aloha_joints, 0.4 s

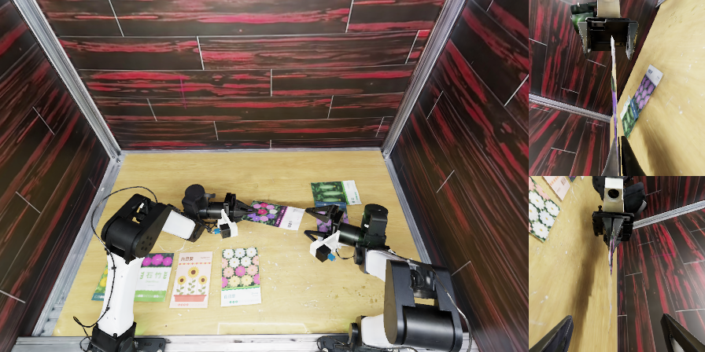R joints -9 82 24 32 -69 -97, 304 -191 157, 45 88 -17, 35 0 94, 81. L joints -24 130 61 70 69 67, 361 -29 124, -6 -100 0, -39 2 -92, 4. Camera -115 -64 883, 63 0 -77, -1 -100 -1
[-0.422, 2.274, 1.066, 1.216, 1.206, 1.175, 0.04, -0.156, 1.428, 0.420, 0.554, -1.205, -1.686, 0.86]

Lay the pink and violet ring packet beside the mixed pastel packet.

[-0.422, 2.271, 1.065, 1.230, 1.206, 1.176, 0.00, -0.047, 1.524, 0.436, 0.720, -1.074, -1.579, 0.86]
